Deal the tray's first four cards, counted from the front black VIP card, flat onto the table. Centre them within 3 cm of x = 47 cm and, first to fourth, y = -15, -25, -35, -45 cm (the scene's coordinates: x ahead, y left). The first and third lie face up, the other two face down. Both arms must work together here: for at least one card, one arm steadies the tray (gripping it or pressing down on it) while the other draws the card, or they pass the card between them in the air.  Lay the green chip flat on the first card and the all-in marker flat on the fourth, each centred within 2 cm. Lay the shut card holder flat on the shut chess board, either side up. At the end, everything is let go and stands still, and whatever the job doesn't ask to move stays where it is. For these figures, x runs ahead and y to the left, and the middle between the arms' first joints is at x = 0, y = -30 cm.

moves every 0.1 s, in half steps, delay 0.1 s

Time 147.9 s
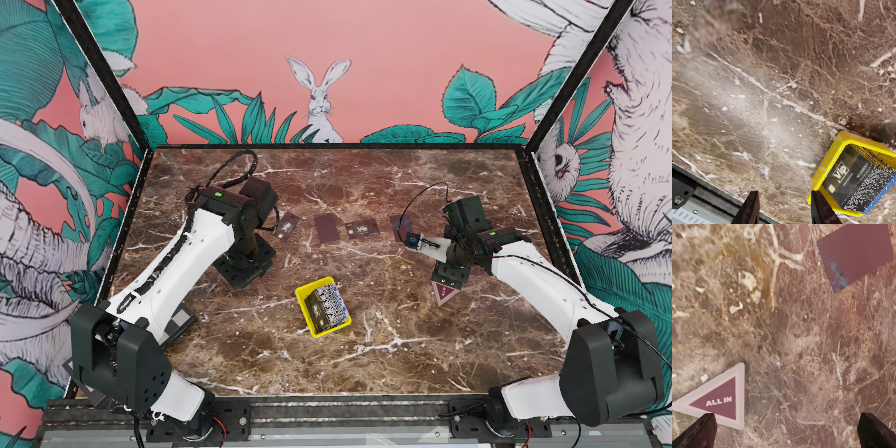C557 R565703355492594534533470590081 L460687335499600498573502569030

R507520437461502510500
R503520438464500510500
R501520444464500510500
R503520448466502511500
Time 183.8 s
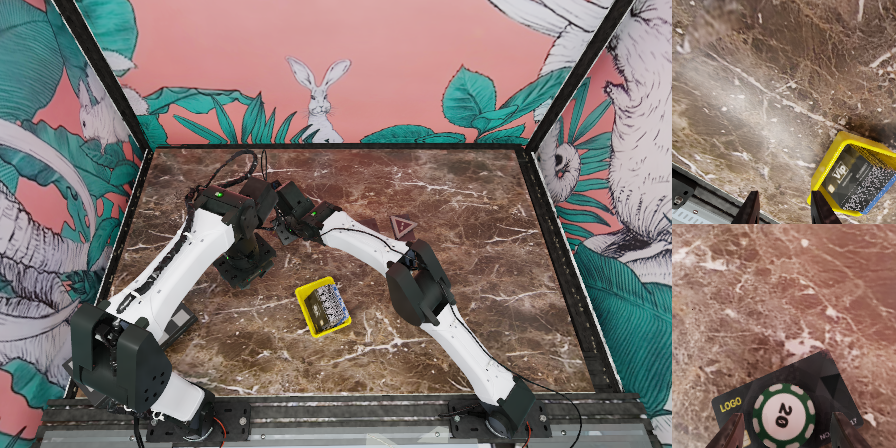C557 R471717391465579550581499558050 L460686336499600498573502569030

R518400478506500505540
R510432488505500504525
R505466494503500503505
R497490500
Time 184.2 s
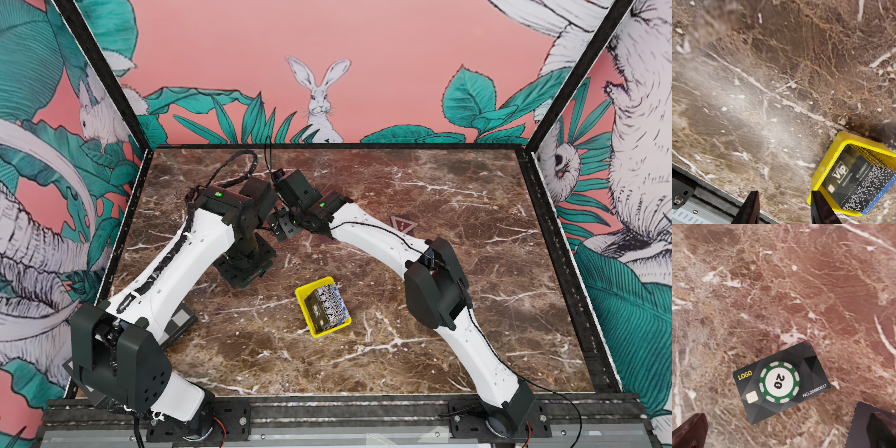C557 R474703389463577552581499558094 L460686336499600498573502569030

hold
R495494503
R493490505
R493490505
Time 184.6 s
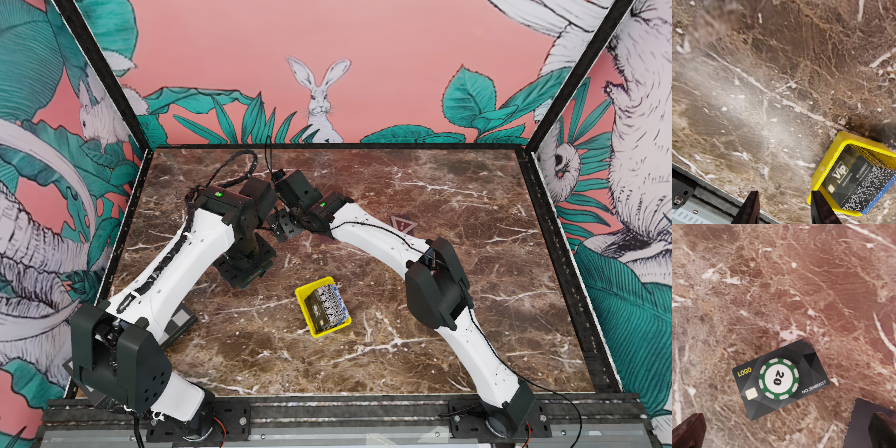C557 R475704388464578551581499558094 L460686336499600498573502569030

R493490505
R493490505
R493490505
R493490505
R495490506
R496492505
R497496503
hold
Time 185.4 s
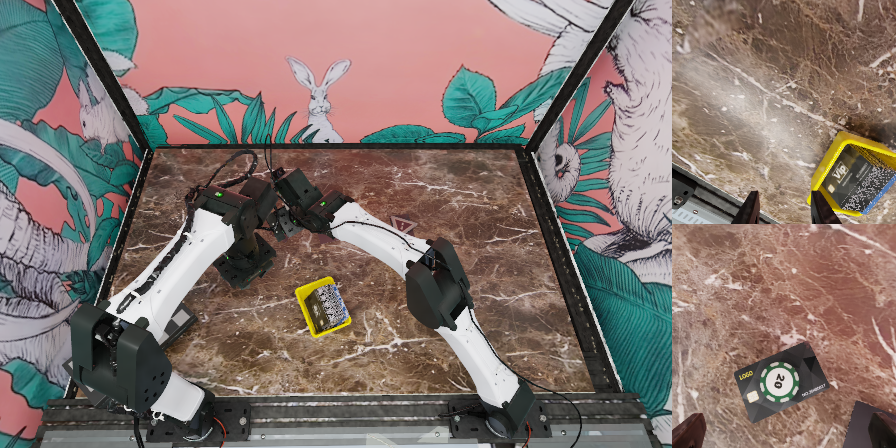C557 R474703389463577552581499558094 L460686336499600498573502569030

hold
hold
hold
hold
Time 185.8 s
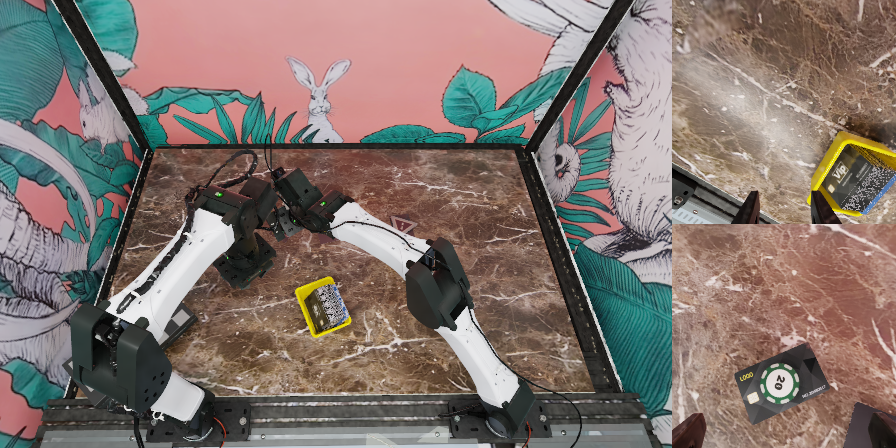C557 R474703389463577552581499558094 L460686336499600498573502569030

hold
hold
hold
hold
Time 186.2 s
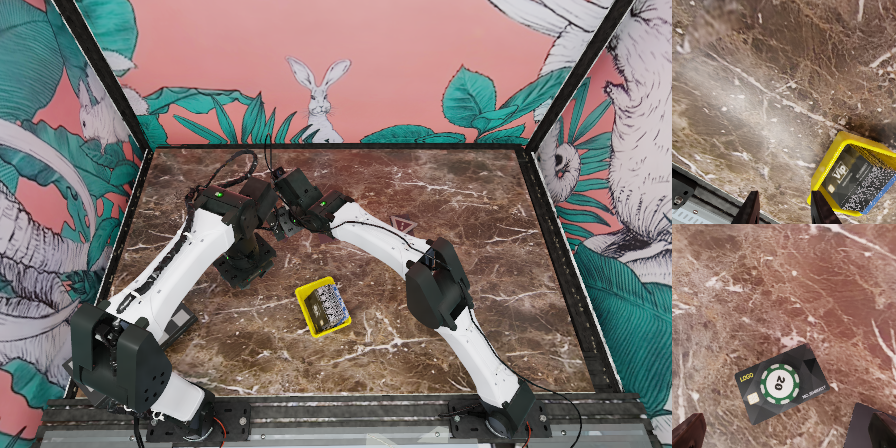C557 R474703389463577552581500558094 L460686336499600498573502569030

hold
hold
hold
hold
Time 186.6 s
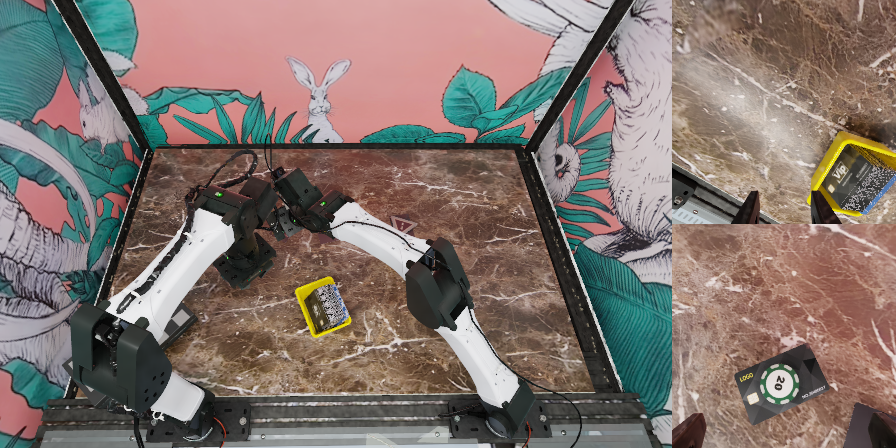C557 R474703389463577552581499558094 L460686336499600498573502569030

done
